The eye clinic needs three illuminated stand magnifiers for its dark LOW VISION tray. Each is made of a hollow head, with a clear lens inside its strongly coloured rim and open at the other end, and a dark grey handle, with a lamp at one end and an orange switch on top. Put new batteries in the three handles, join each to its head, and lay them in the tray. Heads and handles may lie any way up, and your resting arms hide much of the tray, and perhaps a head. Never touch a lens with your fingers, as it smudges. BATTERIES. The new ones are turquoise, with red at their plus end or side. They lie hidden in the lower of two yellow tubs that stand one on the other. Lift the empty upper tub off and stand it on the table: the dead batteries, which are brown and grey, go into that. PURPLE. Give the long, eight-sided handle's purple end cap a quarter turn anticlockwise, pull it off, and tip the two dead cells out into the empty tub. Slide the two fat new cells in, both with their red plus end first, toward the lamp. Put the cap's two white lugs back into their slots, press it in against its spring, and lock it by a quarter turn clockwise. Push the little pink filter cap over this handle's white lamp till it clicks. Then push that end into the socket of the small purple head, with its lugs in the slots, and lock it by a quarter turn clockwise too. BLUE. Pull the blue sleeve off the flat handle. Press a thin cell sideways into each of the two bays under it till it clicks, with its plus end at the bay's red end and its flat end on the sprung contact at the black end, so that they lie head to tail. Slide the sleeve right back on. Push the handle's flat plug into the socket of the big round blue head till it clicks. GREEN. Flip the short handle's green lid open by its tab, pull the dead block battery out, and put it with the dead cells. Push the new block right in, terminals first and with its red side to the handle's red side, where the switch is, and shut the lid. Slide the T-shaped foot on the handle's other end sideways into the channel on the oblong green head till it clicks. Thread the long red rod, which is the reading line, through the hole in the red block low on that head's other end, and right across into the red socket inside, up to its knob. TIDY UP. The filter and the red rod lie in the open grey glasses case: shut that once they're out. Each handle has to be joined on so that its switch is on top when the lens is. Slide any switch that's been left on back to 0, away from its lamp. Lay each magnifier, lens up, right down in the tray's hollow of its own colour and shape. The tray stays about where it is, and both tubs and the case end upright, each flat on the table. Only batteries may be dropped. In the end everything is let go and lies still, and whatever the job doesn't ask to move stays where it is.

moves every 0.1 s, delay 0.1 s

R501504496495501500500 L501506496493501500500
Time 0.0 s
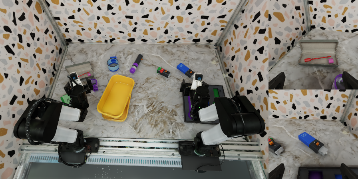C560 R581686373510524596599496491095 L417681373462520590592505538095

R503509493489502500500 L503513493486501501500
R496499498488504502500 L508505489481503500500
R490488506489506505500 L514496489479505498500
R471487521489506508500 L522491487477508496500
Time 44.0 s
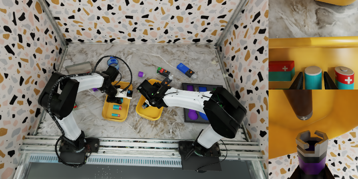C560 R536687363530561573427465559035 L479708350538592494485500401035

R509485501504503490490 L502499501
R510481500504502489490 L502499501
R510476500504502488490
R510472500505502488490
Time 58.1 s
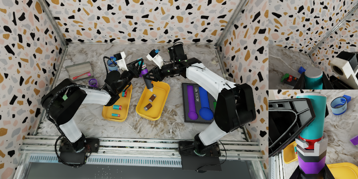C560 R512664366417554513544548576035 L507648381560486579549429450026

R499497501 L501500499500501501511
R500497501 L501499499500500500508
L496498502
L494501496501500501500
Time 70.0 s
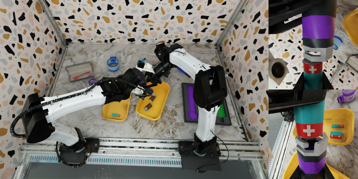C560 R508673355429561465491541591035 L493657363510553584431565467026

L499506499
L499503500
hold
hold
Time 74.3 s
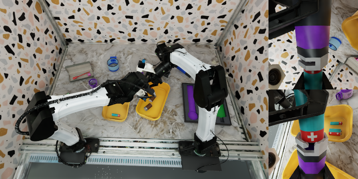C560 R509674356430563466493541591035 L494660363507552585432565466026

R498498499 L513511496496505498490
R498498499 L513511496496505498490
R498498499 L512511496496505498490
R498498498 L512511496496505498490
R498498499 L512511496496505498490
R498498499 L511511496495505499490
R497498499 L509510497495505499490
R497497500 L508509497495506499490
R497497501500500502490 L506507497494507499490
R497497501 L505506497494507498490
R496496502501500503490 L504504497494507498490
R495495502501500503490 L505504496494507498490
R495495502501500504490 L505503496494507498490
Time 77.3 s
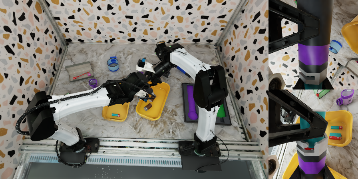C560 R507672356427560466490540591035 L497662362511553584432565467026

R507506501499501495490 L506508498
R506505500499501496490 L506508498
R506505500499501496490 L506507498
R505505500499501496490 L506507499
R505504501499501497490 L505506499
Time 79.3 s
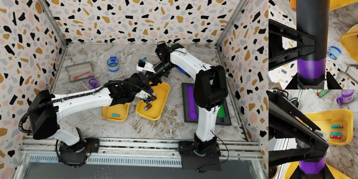C560 R508672355427560466491542591035 L500665361515558580432565466043

R503505501501500497490 L486489488499497502500
R503505501501500497490 L484487479496498500500
R503505501501500497490 L477487476487501492500
R504504502501500497490 L471487477480503485500
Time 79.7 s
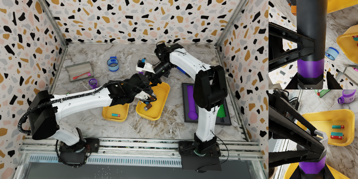C560 R507672354428560465490541590035 L500665358517561578433564464044

R505504504501501497490 L459490488472503477506
R505504504 L448496498466502473506
R504503503 L442500505465500471506
R501502501 L447499506466501468500
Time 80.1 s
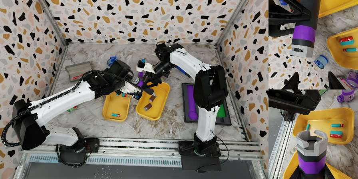C560 R508673355429562466492541591035 L487663359532575558449566444050

L462498512469500468500
L475495520473498468500
R499500498 L504504530474498469500
R499500499 L522514534474497471500
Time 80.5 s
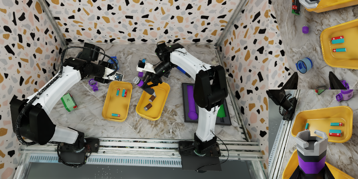C560 R509673356429562466492541591035 L472664369551578536475553419052

R499500499 L540518536474498471500
L548517538474498471500
L551515541475497471500
L551513543476497471500
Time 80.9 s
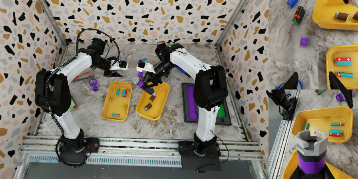C560 R509673356429562466492541591035 L484676382570570513490528405052

L549514540478498474500
L545515538481498476500
L535516529487499483500
L526516521493499489500
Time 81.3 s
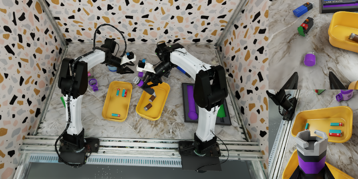C560 R509673356429562466492541591035 L499687395584554500498504400052

L515509510498500494500
L508503504501501497500
L503496503503501499500
L501494502503501500500
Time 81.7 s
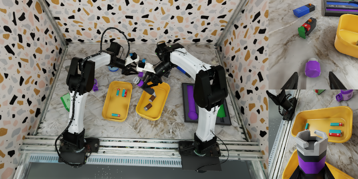C560 R509673356429562466492541591035 L505694397587549497498496400052

L500494502
L500494501
L500495501
L500495500
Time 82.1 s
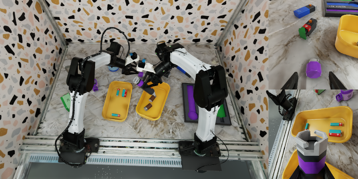C560 R509673356429562466492541591035 L505693398587549497498497400052

L500495500
L500497500
L499497500
L499497500
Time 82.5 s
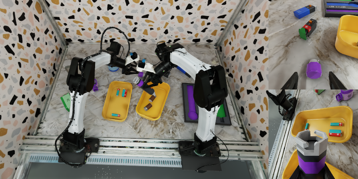C560 R509673356429562466492541591035 L505693398587549497498498400052

hold
hold
hold
L499498501
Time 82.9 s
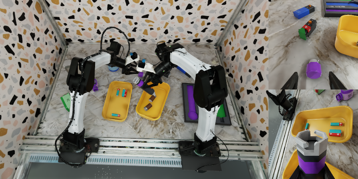C560 R509673356430562466492541591035 L505693398587549497497498400052

hold
hold
L500498501
L500498501
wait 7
L502502503502500499500
L505505505504500498500
L510516505504500498500
L513528503503500498500
L513539498
L511549496496500501500
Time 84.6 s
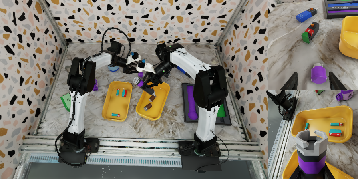C560 R509673356430562466492541591035 L508692400588547500497506400052

L506548495494500502500
L502542494493500502500
L499531495495500502500
L499524496496500501500
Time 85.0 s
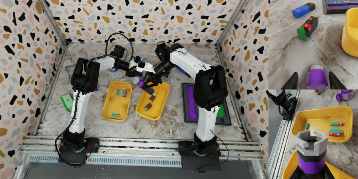C560 R509673356430562466492541591035 L510700399588547498496504400052

L499523496496500501500
L499523496496500501500
L499523495495500501500
L499523495495500501500
L498521495495500501500
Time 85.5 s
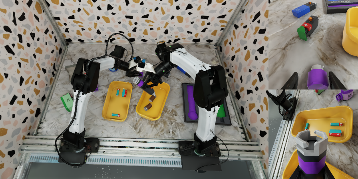C560 R509673356430562466492541591035 L510701399588547498496504400052

L499515496496500501500
L499506497
hold
hold
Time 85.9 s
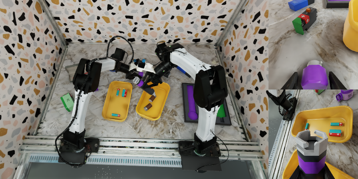C560 R509673356430562466492541591035 L510706398587548497496500400052

hold
L500498500
L500498500
L500498500
L500498500
L500498500
L500498500
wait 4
L500498500
L500498500
L500498500
L500498500501500500469
L500498500501500500469
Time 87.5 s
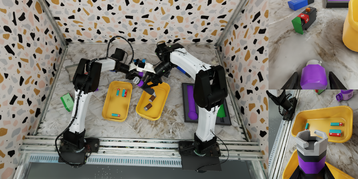C560 R509673356430562466492541591035 L510706398587549496496499400045

L500498500501500500483
L500498500501500500487
L498496500499499500487
L496495500498498500487
L494485499493495500490
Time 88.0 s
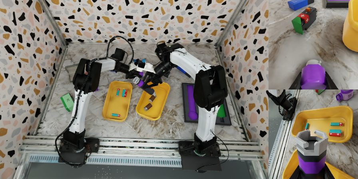C560 R509673356430562466492541591035 L510706397587549496496499400035

L492475498488492500490
L491462495478485500490
L491450494471479500490
R499500501501500500490 L490444492465474500490
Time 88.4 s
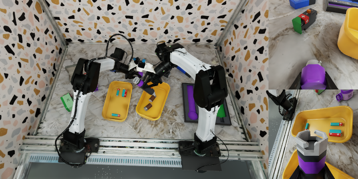C560 R509673356429562466492541591035 L509702395587549495504484401035

R499500503502501500490 L489445492461471501490
R496501510506504501490 L489450489458470502490
R494501517511507501490 L489456486456470502490
R495496525521515501490 L489458485456470503490
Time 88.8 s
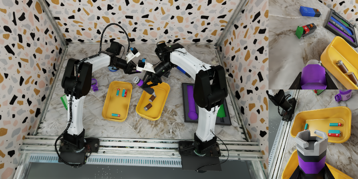C560 R508674357429562468494540591035 L507685392587550500528451417035

R498488531531522501490 L488458484456469503490
R502475534541529500490 L488458485456469503490
R503465541549533501490 L487457485457469503490
R506464544551536502490 L488460486457469503490
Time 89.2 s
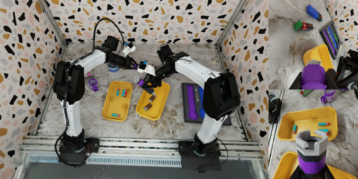C560 R509674359427568493511522597035 L503673387584554502549425456035

R509465547552538502490 L489461487458469503490
R512463548552540503490 L490461487459469503490
R514456549554541504490 L490462486460469503490
R516446548556542507490 L490463485460469503490
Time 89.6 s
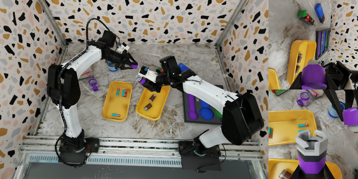C560 R512674361434566536535485592035 L500663383581559502558419505035

R518436547558543509490 L490464483459469503490
R520429543559544512490 L490464483459470502490
R521424539559543515490 L490464483460470502490
R519430540556540515490 L493466486465473502490
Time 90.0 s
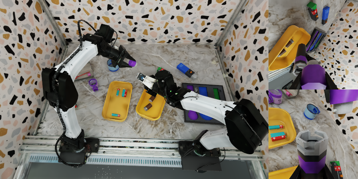C560 R512672366451548573553450569035 L497653379579562500553432551035

R517441541551538513490 L495468489469475502490
R514457538541532511490 L501478494480482501490
R512467532533526509490 L506488498488488501490
R514465521524520510490 L507498499494494501490
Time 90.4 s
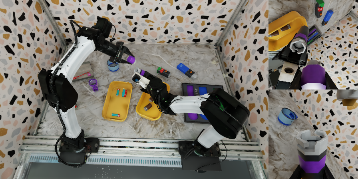C560 R511673375467523591560431539035 L497646377578563500540451577035

R515456514519515512490 L507501500498497501490
R514445510518513515490 L504501502
R512447508516512515490 L502501503
R513451507515512514490 L500500503
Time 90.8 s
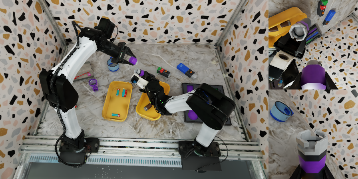C560 R511676378472519594560427533035 L499646376578563499538455580035

R513453507515511513490 L500500503502499502490
R513454507514511513490 L500499503
R513454506514511513490 L500499503
R512457506513510513490 L500498502
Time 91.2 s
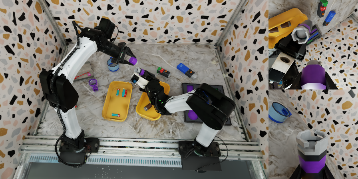C560 R512674378473517595561427530035 L499647376577564499539455580035

R511461505512509512490 L500497502
R509466503510507511490 L500497502
R507472502508505509490 L501497501
R504480501506503506490 L501497501
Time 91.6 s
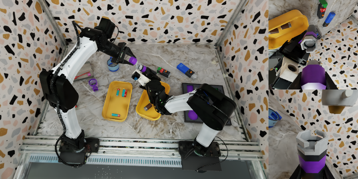C560 R514668379479508597567428521035 L498647376576565500539454580035

R501489501504501504490
R499497500
R498502500
R498505499
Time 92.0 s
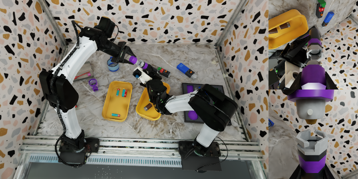C560 R515662380481502598571431515035 L499646377576564501538453580035

R498506500
R498506500
R498506500
R499506500
R499506500
R499506500
R499506500
R499506500
R499506500
R499505500
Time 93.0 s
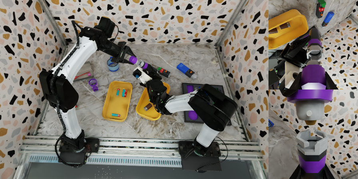C560 R515662380481502598571431515035 L499646377576564501538453580035

R500503500
hold
hold
hold
hold
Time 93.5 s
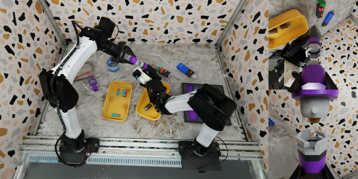C560 R515663380481502598570431515035 L499646377576564501538453580035

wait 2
L502502501
L504504503
L506505505
L508507506
L508506507
L507505506
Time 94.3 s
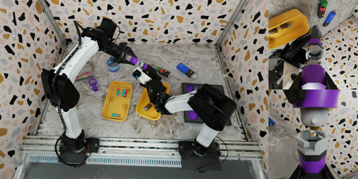C560 R515664380481503598570431516035 L500647377576565499539455580035

L507504506
L505505505
L504507504
L502507504
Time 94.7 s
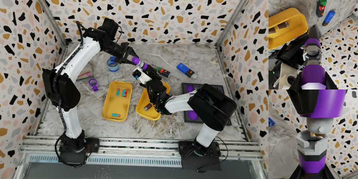C560 R515664380481503598570431516035 L502647377577564500539454580035

L501508503
L500508503
L500508502
L500508502
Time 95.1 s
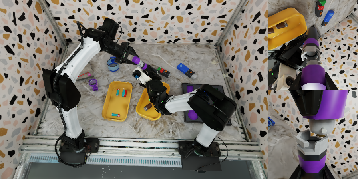C560 R515664380481503598570431516035 L502647377577564500538453580035

L500506502
L500503502
L500502501
hold
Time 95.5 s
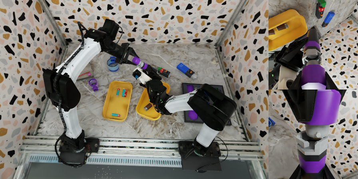C560 R515664380481503598570431516035 L502649378577564501538453580035

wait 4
L499500501
L498500502500500499490
L498501502
L498503501499500499490
L497502501
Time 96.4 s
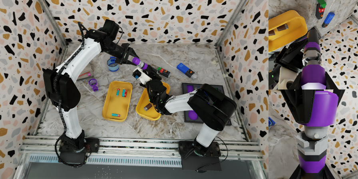C560 R515664380481503598570431516035 L502649378576565501538454580035

L498501501
L498500501
hold
L498500501
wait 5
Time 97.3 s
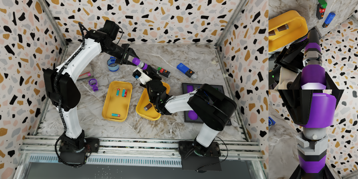C560 R515664380481503598570430516035 L502650378576564500538454580035

hold
hold
hold
R499498500
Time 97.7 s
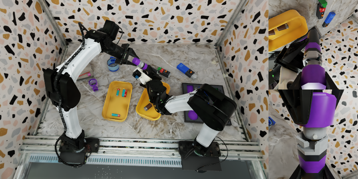C560 R515664380481503598570430516035 L502650378577564500538454580035

R499497500 L499500499
R498495499501499501490 L499500499500501501490
R498494499 L500499499
R496493499502498502490 L502499500
R495491498502498503490 L504498500
R493488498503497504490 L506499501
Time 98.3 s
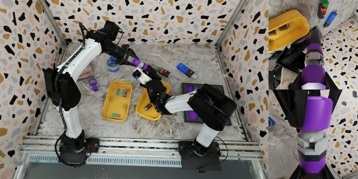C560 R514664380481503598570430516035 L502651378577564498539455580035

R492486497504496505490 L506500501
R488480496505495507490 L506503502501500501490
R487476496506494508490 L508506502
R487476496506494508490 L508507502500500502490
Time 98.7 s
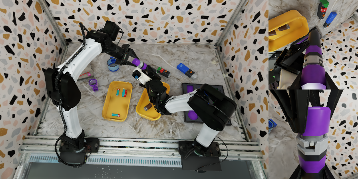C560 R513663379479502598570431517035 L503651378577564498539455580035

R486473496507494508490 L508509502
R484470495507493509490 L508511502499500502490
R483468495508492510490 L509511501
R482465495509492511490 L509513501
R482464495509492511490 L509514501
R480462494509491512490 L510515501499500503490
